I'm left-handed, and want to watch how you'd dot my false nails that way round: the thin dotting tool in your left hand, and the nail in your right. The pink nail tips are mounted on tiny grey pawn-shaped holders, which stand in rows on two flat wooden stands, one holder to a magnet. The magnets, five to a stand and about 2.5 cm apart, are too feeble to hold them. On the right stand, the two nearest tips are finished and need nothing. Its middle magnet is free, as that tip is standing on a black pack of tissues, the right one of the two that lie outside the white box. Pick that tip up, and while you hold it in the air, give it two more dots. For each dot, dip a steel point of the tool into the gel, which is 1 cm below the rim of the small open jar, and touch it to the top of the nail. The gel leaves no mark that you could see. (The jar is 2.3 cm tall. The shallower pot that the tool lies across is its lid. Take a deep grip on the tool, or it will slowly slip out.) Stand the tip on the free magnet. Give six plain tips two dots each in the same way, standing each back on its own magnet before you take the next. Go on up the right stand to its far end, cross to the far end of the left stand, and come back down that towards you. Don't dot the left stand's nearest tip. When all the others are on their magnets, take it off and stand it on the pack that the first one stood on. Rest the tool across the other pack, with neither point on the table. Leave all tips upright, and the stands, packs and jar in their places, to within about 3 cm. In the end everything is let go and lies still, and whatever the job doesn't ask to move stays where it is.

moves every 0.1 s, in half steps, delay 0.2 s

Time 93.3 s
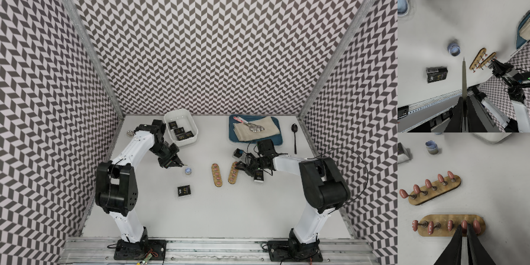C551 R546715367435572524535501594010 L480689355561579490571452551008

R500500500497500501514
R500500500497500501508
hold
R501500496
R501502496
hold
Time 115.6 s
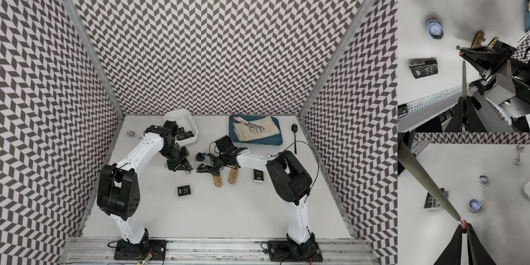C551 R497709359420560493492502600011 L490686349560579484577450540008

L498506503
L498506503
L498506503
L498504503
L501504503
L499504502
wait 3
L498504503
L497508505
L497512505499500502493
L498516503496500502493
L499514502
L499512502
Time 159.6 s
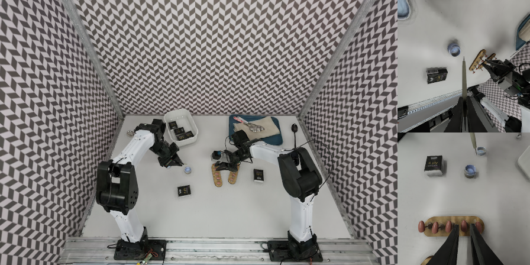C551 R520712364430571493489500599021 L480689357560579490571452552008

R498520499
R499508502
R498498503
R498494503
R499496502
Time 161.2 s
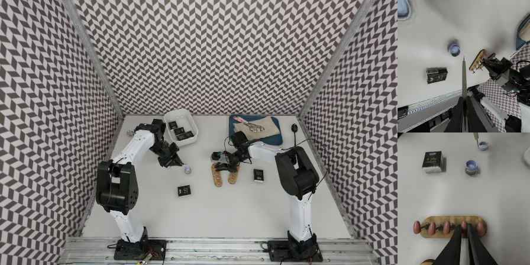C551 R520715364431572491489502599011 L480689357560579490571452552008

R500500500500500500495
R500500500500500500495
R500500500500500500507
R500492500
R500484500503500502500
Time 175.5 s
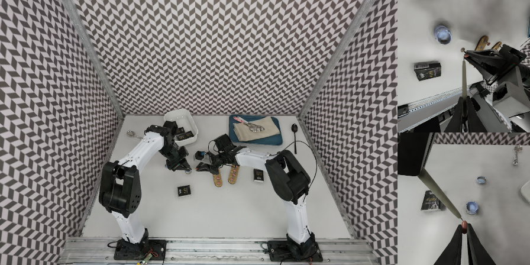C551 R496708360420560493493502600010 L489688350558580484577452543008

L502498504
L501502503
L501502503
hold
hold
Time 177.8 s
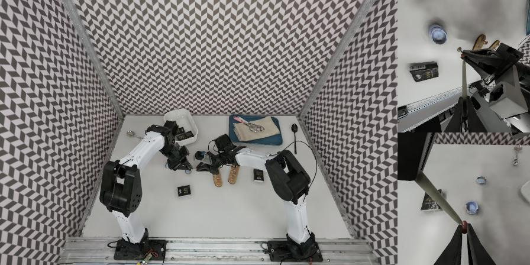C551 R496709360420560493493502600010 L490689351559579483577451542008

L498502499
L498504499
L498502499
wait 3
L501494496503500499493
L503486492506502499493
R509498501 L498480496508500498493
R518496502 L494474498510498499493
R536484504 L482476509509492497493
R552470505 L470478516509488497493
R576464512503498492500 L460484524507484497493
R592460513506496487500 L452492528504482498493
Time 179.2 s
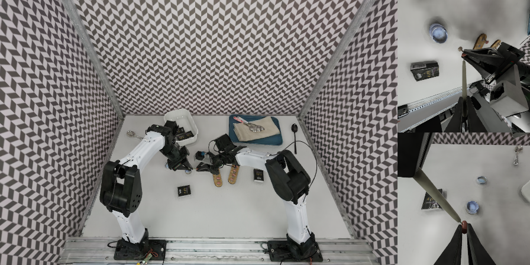C551 R498708361421560492492502600010 L489688351559579483577452542008

R596468511509494482500 L459496526503484499493
R593478509510492481500 L467502521501486498493
R576496505509492482500 L476502515501490498493
R563512503509492482500 L480504513501492498493
R542516502508494488500 L486504510501494498493
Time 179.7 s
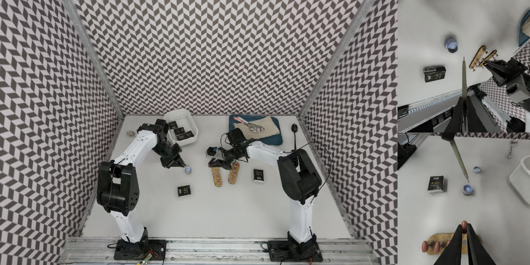C551 R514705364425566493490500600010 L482688355560579489572452550008

R529516500507496490500 L491502506
R519512500504500493500 L495500504
R517512499502502494500 L495500504
R517512499499502494500 L497500505
R517510499499502494500 L495500504
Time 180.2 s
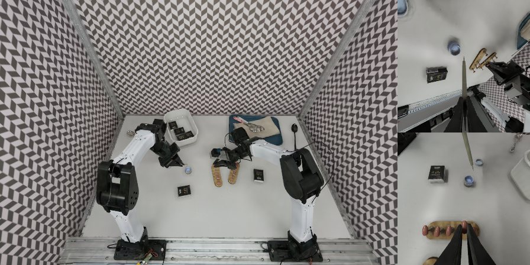C551 R517707364428569493487496599010 L480689356560579489572453551008

R516508501 L497500505
R516508501499502494500
R514508500
R511506498
R506504494
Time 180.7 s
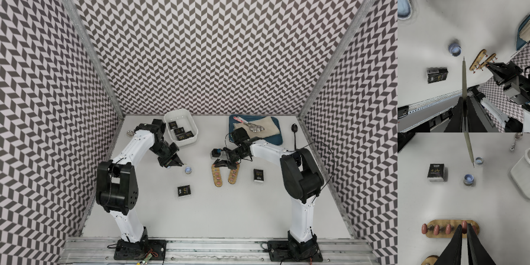C551 R519707365428570494488496599010 L480689356560579490571453552008

R503502495
hold
hold
hold
hold
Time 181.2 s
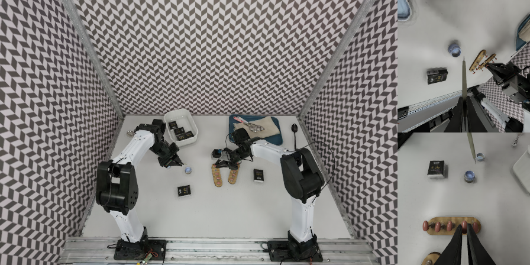C551 R520708364430571493488497599010 L480689357560579491571452552008

hold
R501502503
R503508507
R504516505498500499500
R502522504
R499530502494500498500
R499536502492500497500
R499540502492500497500
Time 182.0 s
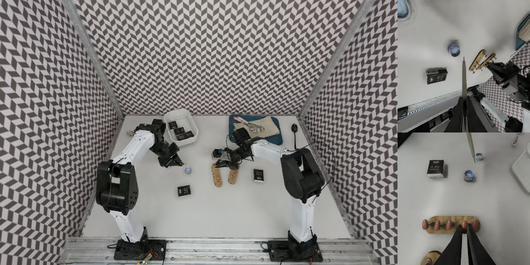C551 R520708365430571494488497599010 L480689357561579491571452552008

R499538502494500498500
R498530503
R498526503497500498500
R498526503
R499526502
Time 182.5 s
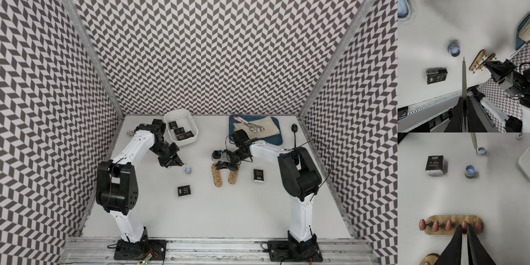C551 R520712364430571492488500599010 L480689357561579491571452552008

R498524503
R498520503
R498520503
R498520503
R498520503
R498516503
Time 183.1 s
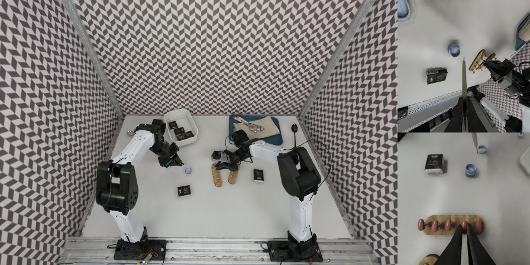C551 R520713364431572491488501599010 L480689357561579491571452552008

R498506503
R497500505
R498500503
hold
hold
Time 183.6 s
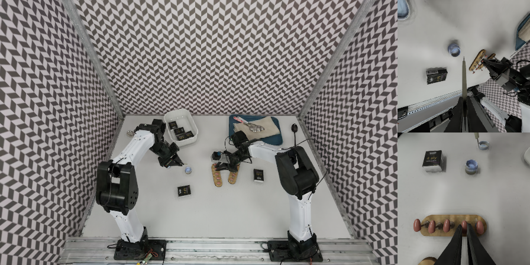C551 R520715364431572490488502599010 L480689357561579491571452552008

R499500502500500500514
R499500502500500500507
hold
R497494501
R499494502
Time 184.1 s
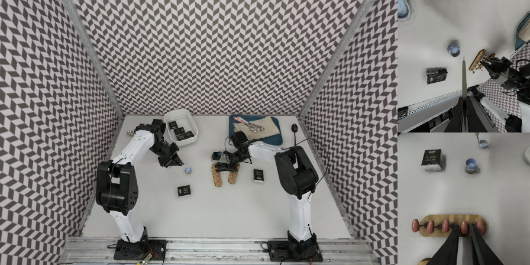C551 R520716364431572490488502599018 L480689357561579491571452551008

R499494502
R500496500
R498486499502500501500
R498478499503500502500
R499464502507500504500
R499450502508500506500
R499436502510500507500
R499424502513500506500
R498430499513500506500
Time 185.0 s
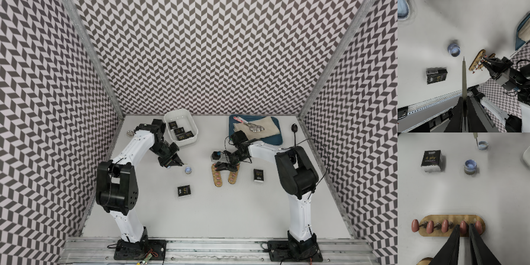C551 R520713365431572492488500599018 L480689357561579491571452551008

R499440497510500507500
R503458485505500503500
R504472472
R506482458497500501504
R508490452
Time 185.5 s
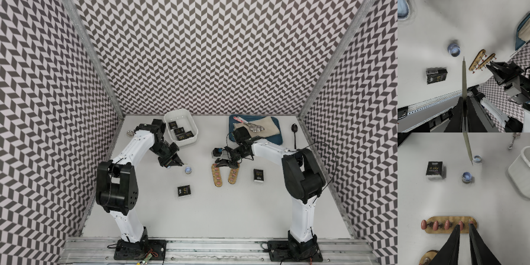C551 R520706365429570496488494599018 L480689357561579491571452551008

R503500459496502499500
R498506467
R497506479
R497504486
R497498491
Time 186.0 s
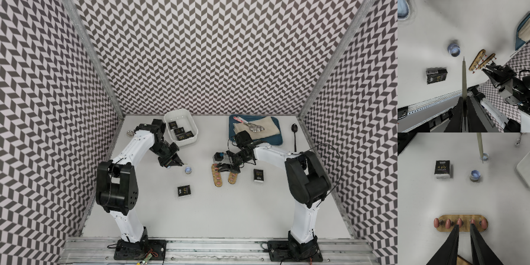C551 R522708359430571493488498599021 L480689357561579491571452551008

R497494493
R497492491
R498492489
R498492489
R498494489
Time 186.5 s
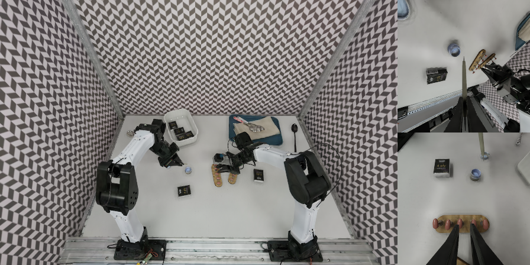C551 R521709360429571494489497599021 L480689357561579491571452552008

R499492490
R499490494
R500492500
hold
hold
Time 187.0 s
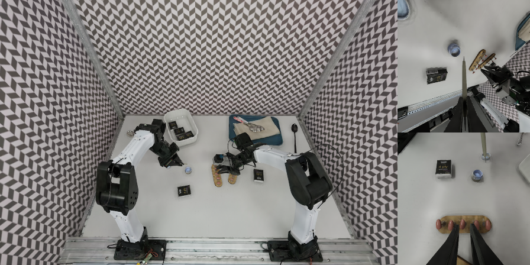C551 R521708358429571495489496599021 L480689357561579491571452552008

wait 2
R498506496
R496510495498500499500
R496518495496500499500
R497524498494500498500
R500530500494500498500
R501536498492500497500
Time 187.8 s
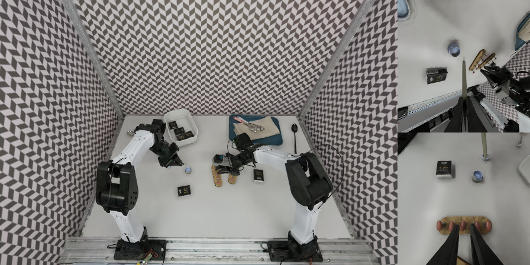C551 R521708358429570495489496599021 L480689357561579491571452552008

R501540496491500496500
R502542494491500496500
R502540494491500496500
R502538494491500496500
R501534496491498496500
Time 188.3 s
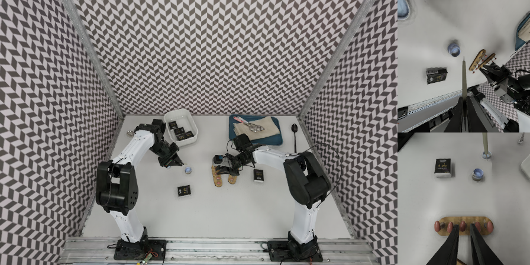C551 R521710358430571494489498599021 L480689357561579491571452552008

R501532496492498497500
R502526497492498497500
R501522498494498498500
R501520498
R501520498
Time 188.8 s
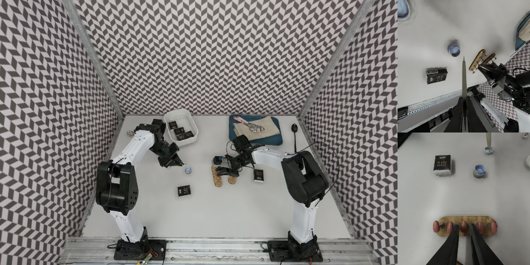C551 R521712357430571493489500599021 L480689357561579491571452552008

R501516498
R500506500
R498496503
R498494503
R499496502
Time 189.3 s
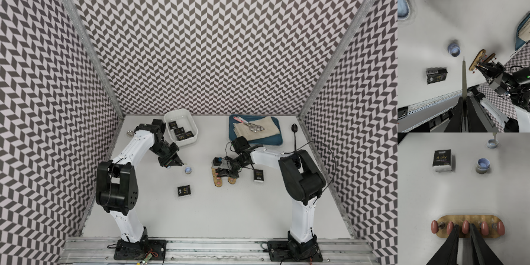C551 R521715357431572490489502599021 L480689357561579491571452552008

hold
hold
R499500497500500500495
R501500498500500500495
R501500498500502500494
R501500498500502500494
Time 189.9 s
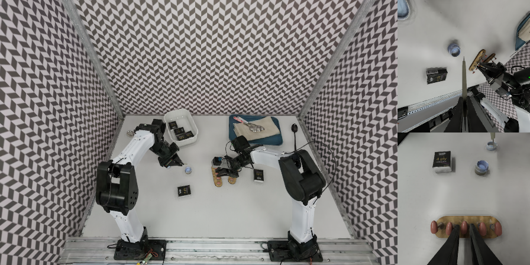C551 R521715357431572491488502599017 L480689357561579491571452552008

R501500498500500500494
R501500498500500500495
R501500498500500500495
R501500498500502500495
R501500498500502500495
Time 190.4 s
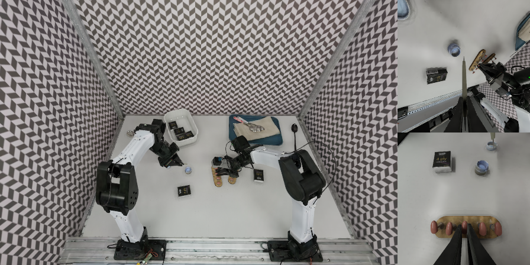C551 R521715357431572491488502599011 L480689357561579491571452552008

R500492500502500501507
R502484501
R502472501504502501500
R501458503508502503500
R501444503512502503500
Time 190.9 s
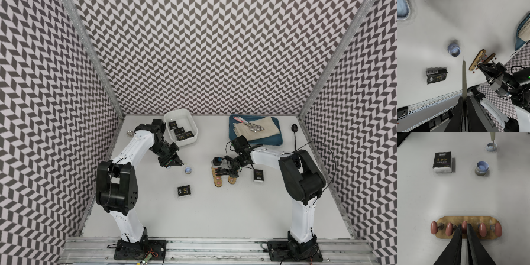C551 R521715357430571491488502599011 L480689357561579491571452552008

R501436503512502503500
R486440503507502504500 L500506500497500501493
R473448504501502506500 L500512500494500501493
R437462509496504509500 L500522500492500502493
R403466512494504516500 L500532500489500502493
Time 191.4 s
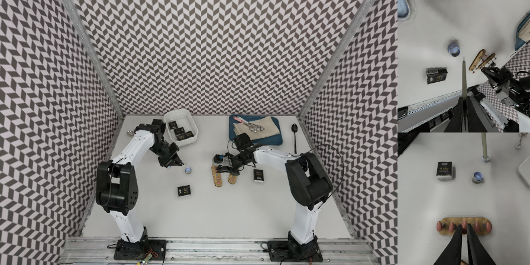C551 R520707357429570494489497599011 L480689356561579491571452552008

R388476517493506517500 L500542500484500502493
R386492520491506518500 L500552500482500502493
R411510522490508515500 L500552500482500502493
R429516525493508514500 L500546500483500503493
R452516521498508511500 L501540498486500503493
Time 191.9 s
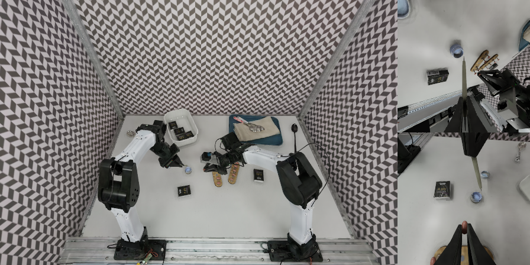C551 R502706358424564491490501599011 L480693356560579486571455554008

R467512521502506508500 L501536498487500501493
R475498517504502508500 L501534498489500502493
R481496514506502506500 L501532498489500502493
R483494511504500505500 L501530498489500502493
R484496509 L501526498492500502493
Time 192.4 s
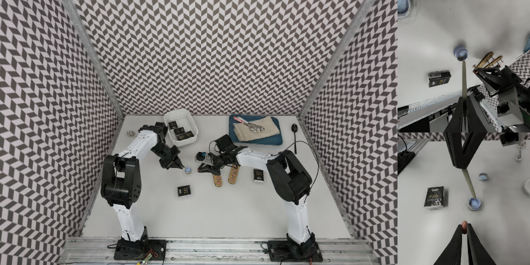C551 R498709359422562492493503600011 L480696356559579484572458556008

R486498507 L500524500492500502493
R486498507 L500522500492500502493
R487496506 L500522500492500502493
R489492505 L500518500494500501493
R494492506 L500508500
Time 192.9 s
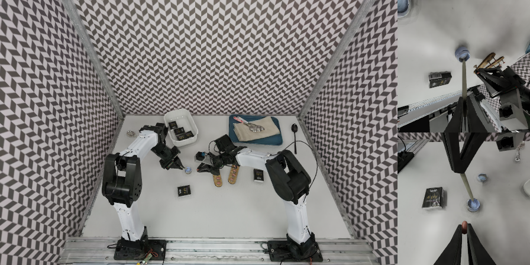C551 R497710360421561492493503600011 L480698356559579481572460557008

R498496503 L500504500
L500504500
L500504500
L498504499
L498504499
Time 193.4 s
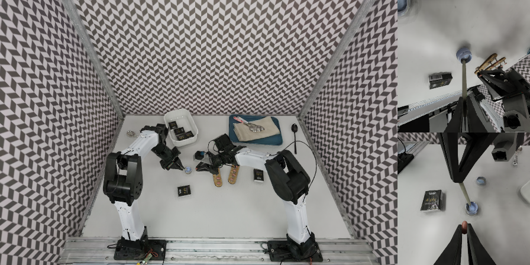C551 R496708361420560493493502600011 L480699356559578481572460557008

L498504499
L500504500
L500504500
L497504501
L497504501
L499494502503500499493
L499482502507500500493
L502464501513500499493
L503448499518502498493
L511432495524504497493
L517418489529506495493
L531420482528512494493
L541430474523516494493
L544450474516516494493
L540462476511516495493
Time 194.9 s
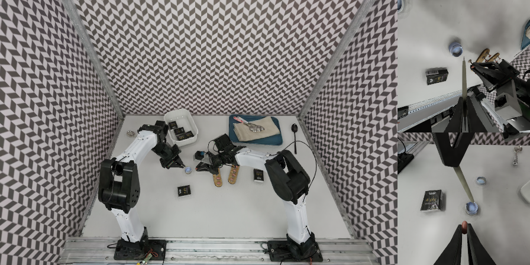C551 R496708361420560493493502600011 L483690354559580487574453549008

L530470479508512496493
L524474485508510496493
L514474490508506496493
L509476494508504496493
L505476496508502496493
